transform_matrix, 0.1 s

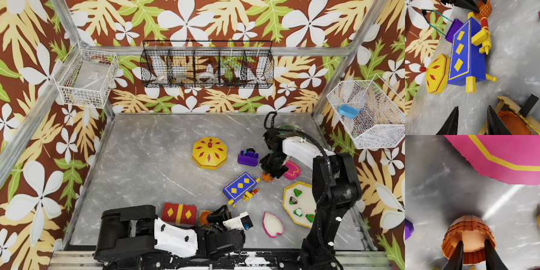R 338 -233 34, -3 0 -100, -78 -63 2, 23. L 167 -29 75, 83 -34 -44, -56 -42 -72, 34. Camera -117 59 888, 63 0 -78, 0 -100 0
right matrix: 0.627 -0.779 -0.028 0.338 -0.779 -0.627 0.000 -0.233 -0.017 0.022 -1.000 0.034; gripper: 0.023
left matrix: -0.061 -0.557 0.828 0.167 -0.841 -0.419 -0.343 -0.029 0.538 -0.717 -0.443 0.075; gripper: 0.034

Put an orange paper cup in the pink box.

right matrix: 0.627 -0.779 -0.019 0.339 -0.779 -0.627 -0.002 -0.233 -0.010 0.016 -1.000 0.032; gripper: 0.025
left matrix: -0.061 -0.557 0.828 0.167 -0.842 -0.417 -0.343 -0.029 0.536 -0.718 -0.443 0.075
